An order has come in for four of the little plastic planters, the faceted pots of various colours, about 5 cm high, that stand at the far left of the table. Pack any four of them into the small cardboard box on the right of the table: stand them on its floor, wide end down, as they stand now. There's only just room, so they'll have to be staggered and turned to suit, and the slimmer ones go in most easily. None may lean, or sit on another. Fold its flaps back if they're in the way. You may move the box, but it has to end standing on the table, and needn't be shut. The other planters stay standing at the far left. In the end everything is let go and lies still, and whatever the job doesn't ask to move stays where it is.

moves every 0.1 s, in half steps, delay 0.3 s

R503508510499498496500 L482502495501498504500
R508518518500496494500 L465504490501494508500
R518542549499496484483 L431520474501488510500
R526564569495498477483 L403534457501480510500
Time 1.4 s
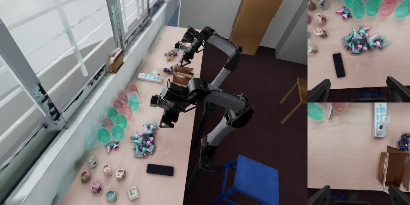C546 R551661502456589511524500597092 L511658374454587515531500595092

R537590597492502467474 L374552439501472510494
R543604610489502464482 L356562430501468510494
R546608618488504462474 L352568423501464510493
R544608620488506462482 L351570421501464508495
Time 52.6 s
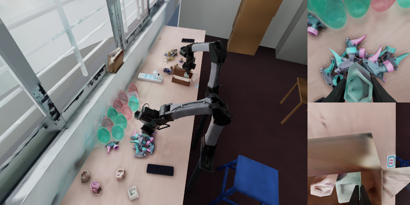C546 R577716540509600503589493454003 L489703391460586531558498582041

R480508529508498506498 L562506629503510503490
R478506530506498506498 L562506629503510503490
R477502533508498506498 L562508629501512502490
R465496541509498508498 L563514631500512500490
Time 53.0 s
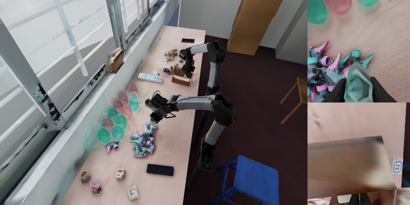C546 R577722541509600503588493454003 L502705415465586536568498573041

R454492546511500507498 L559520634498512501490
R442492548511500507498 L547514636503512503490
R437494545509500508498 L538506635506512505490
R431494541509498508498 L526518622508510506490
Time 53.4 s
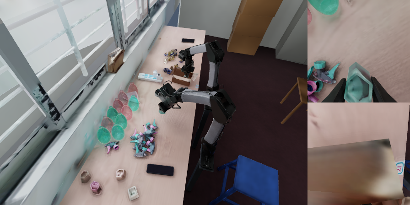C546 R576724542510599502588492454003 L517707437470587541578497563041

R428494538506498506498 L518534610509508508490
R434496531507500508498 L506562572506504506490
R441496527507500508498 L494580542504500505490
R454500521504500507498 L486574517
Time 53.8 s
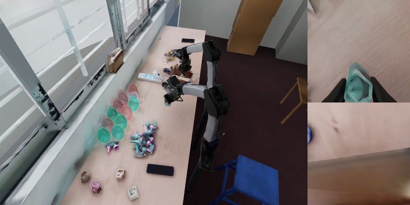C546 R570723547510599503588492454003 L527710457475586545584496554041

R457504518504498507498 L490572501496498501490
R464504513504498507498 L491558499
R468504512505498509498 L491550499496498501490
R468504512503498510498 L492542496
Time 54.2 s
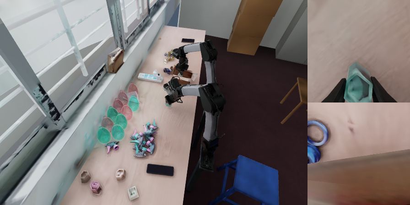C546 R565723550510599504588493454003 L529720463476585546586496552041

R468504512503498510498 L492534496494498500490
R468504512503498510498 L492526496
R468504512503498510498 L491522499
R470504512503498510498 L491522499
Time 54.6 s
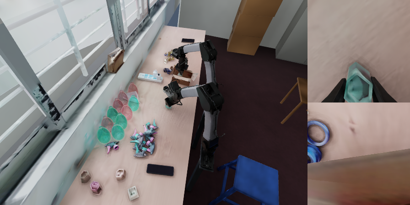C546 R564723550511599505588493453003 L529725463476585546586496552041

R471504509503498510498 L491522499
R475504508502498508498 L491518499
R481502506502498506498 L492506502
R483502505502498506498 L494500502
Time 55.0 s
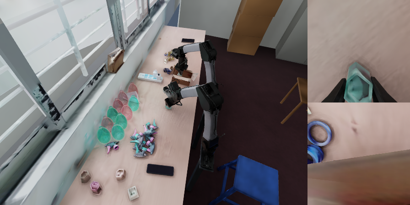C546 R563723551511599505588493454003 L529726463476586545585497552040

R485504505502498506498
R489502504
R492502502
R494502502
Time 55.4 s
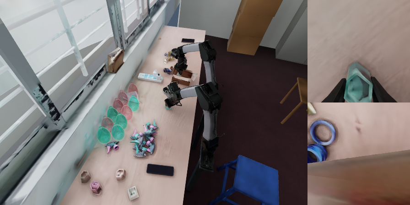C546 R562723551510599506589494454003 L529727463476586544585497552040

R496502499
hold
hold
R497502499499500503519 L502502499500500500520
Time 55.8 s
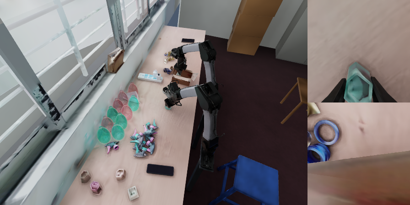C546 R561724552509599507589495454003 L528727463475586544585497552040

R497502499499500503519 L502502499500500500520
R501500497498500501513 L502500499500500500515
R510496497
R510496497
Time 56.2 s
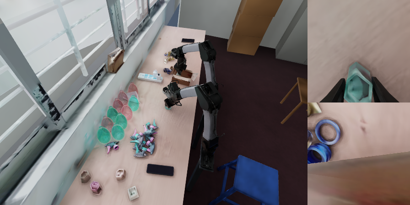C546 R560724552507600507589497454014 L528728463475586544585498552051

R510496497
R510496497 L508490487497500497500
R510496497 L514484477494500495500
R509486495 L521452462494498495500
R510476493 L526418450495498497500
R512460492497500497500 L512402427500488500500
R512444490 L499412404502480499500
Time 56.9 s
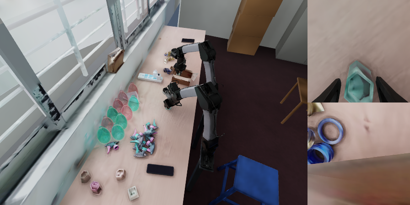C546 R559724552506600507589498454021 L529728462476587542585498553059

R510406493 L486448364497468497500
R510374493499498496500 L473480328492458494500
R496368453501466496500 L470490314489454493500
R486376408500436494500 L474488317491456492500
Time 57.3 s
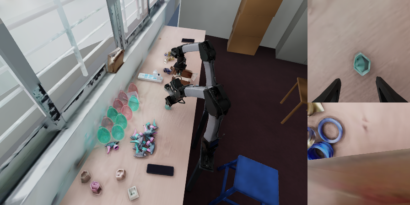C546 R559722552507600505589496454021 L529713454472585545583498556059

R471416356501406491500 L475482323494458494505
R459444337504392492500 L479484326494460494505
R463478329505388490506 L482488330496462493500
R461494338508388491506 L483490335496466493500
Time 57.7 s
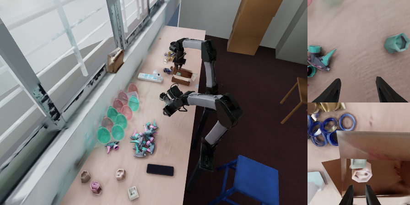C546 R554706547504600508596498471021 L522709427463586535566498575060

R458502348511390494500 L483492342498470492500
R448502357513390502500 L484490350500472494500
R443504361514390506500 L479490354502472493500
R439508362515390508500 L474486357503472495500
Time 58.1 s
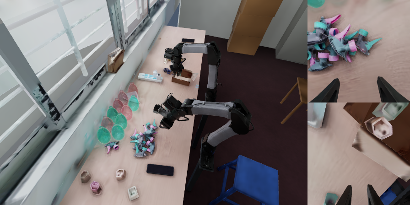C546 R545705515504600508595494530026 L513705398453586522542500591063

R438512362516392510500 L462480361504474499500
R436514363516392512500 L451478365504474501500
R443528386514410510500 L445482366506474500500
R448544408513428507500 L441484368506472500500
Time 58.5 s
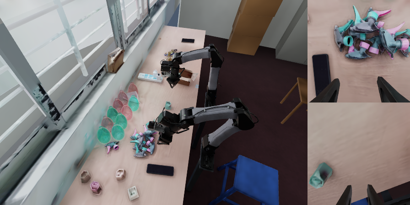C546 R536708487498600509561494579026 L506703370451587508518501598063

R470550457511460503500 L437484369506472500505
R489546493511482501500 L435486367506472500505
R498526513509496503500 L435488367505472503500
R494510514510498505500 L436490369505472503500
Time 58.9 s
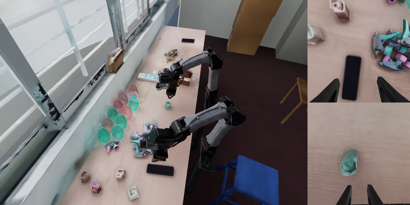C546 R529713464492599508519493598026 L497702344452588496495501600064

R490502516508500506500 L440500391505478503500
R490500516508500506500 L442510409505482503500
R492500515508500504500 L464524453506490500500
R494500514508500504500 L479532481506496500500
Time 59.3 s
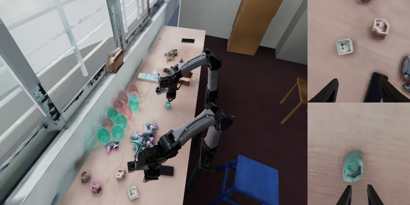C546 R530718463493599509514492599026 L484701320452587487477502597067

R496500514507498502500 L492520496
R497500509505498503500 L491506499
R497498505 L493504498
L496504499
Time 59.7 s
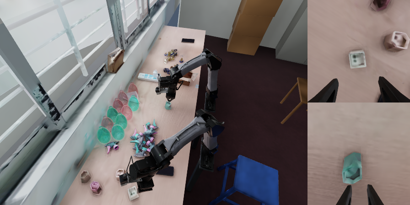C546 R529718464492599510514491599026 L479705311454588486472501596067

L496504499
L496504499
L498504501
L498504501
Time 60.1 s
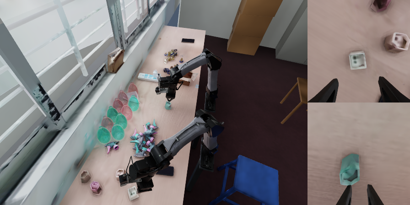C546 R529718465491599512513489598026 L478705311454588486472501596067

L501504502
L501504504
L501504504
L501506504
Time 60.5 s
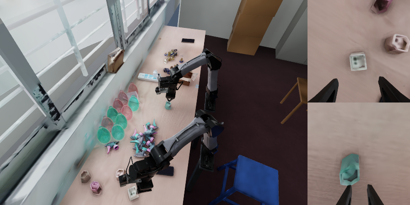C546 R529718465491599512513489598026 L478705311453587486471500596067

L503504503
L503504501
hold
hold
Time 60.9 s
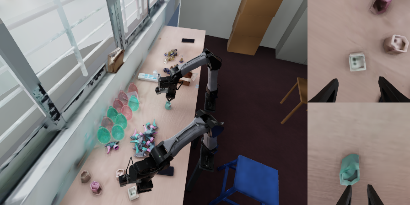C546 R529718465491599512513489598026 L477705311452587487471499596067

hold
R496506501 L492508496498500501500
R490514503499498504500 L487514492497498503500
R492522502 L480532490
R492528502 L477548488
R492528502 L477552488
R490528501 L478550490
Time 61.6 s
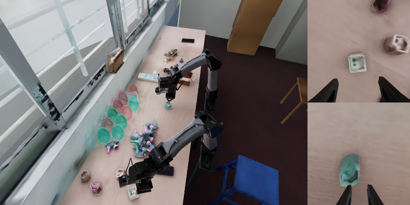C546 R529719465490599512513489599026 L477707310452587487471499596067

R490528503499500498500 L476542491
R490526503 L476538491
R492526502 L479534494496500501500
R496522501500500494500 L485530499497500499500
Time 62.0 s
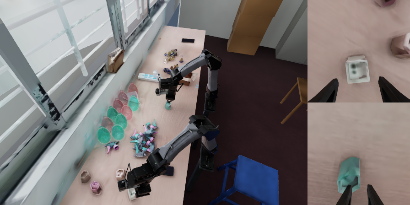C546 R528722465489599512513489599026 L475717309453588487471498596067

R496518501 L489516499
R498516501 L489502499
R496514501 L491492499
R496512501 L491492499
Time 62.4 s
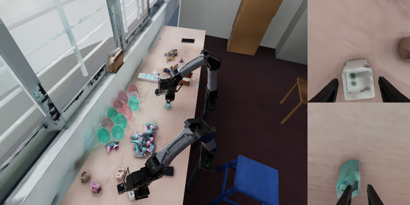C546 R528724465489599512513489599026 L474724309454588488470498596067

R496510499 L492494501
R493502498 L492494501
R492496496 L495494497
R493498498 L495494497
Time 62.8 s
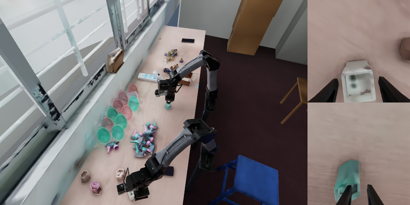C546 R528726465491599513512489599026 L473724309454588488470498595067

R495498497 L495494497
R497498497 L496494499
R497498499 L496494499
L496496499
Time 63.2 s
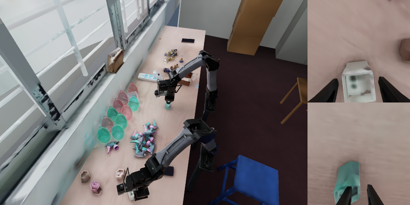C546 R528726465491599513512489599026 L473724308454588487470498595067

L497494499
L497494497
L497494497
L497494499
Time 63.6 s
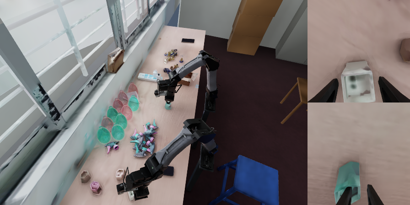C546 R527726465491599512513489599026 L473724309454588487470499595067

hold
hold
hold
R499498498500500500474 L500500500500500500461
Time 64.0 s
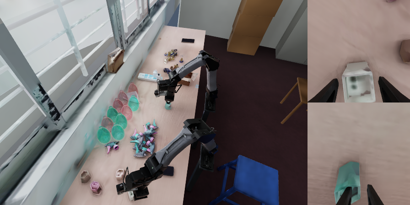C546 R527726465491599512513489599026 L472724308454588486470499595067

R499500498500500500474 L500500500500500500461
R500500500500500500491 L500500500500500500479
L500500500500500500487
L500500500500500500487
L500500500500500500487
